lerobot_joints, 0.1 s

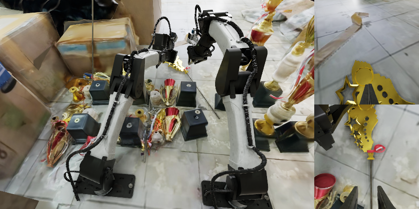R joints 8 146 147 -71 -11 -11, 555 -102 106, 32 23 -92, 38 -92 -10, 29. L joints -15 155 131 -3 11 7, 687 -5 66, 79 -41 -46, -47 -88 -2, 0. Camera -83 3 550, 62 9 -78, 9 -100 -4
{"right_j1.pos": 7.9, "right_j2.pos": 145.6, "right_j3.pos": 147.5, "right_j4.pos": -71.0, "right_j5.pos": -10.7, "right_j6.pos": -11.4, "right_grip.pos": 31, "left_j1.pos": -14.8, "left_j2.pos": 154.8, "left_j3.pos": 130.5, "left_j4.pos": -3.4, "left_j5.pos": 11.3, "left_j6.pos": 7.0, "left_grip.pos": 0}

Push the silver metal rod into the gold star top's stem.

{"right_j1.pos": 6.3, "right_j2.pos": 129.5, "right_j3.pos": 131.7, "right_j4.pos": -67.9, "right_j5.pos": -11.5, "right_j6.pos": -13.3, "right_grip.pos": 32, "left_j1.pos": -14.8, "left_j2.pos": 145.4, "left_j3.pos": 129.9, "left_j4.pos": 0.6, "left_j5.pos": 11.3, "left_j6.pos": 7.0, "left_grip.pos": 0}
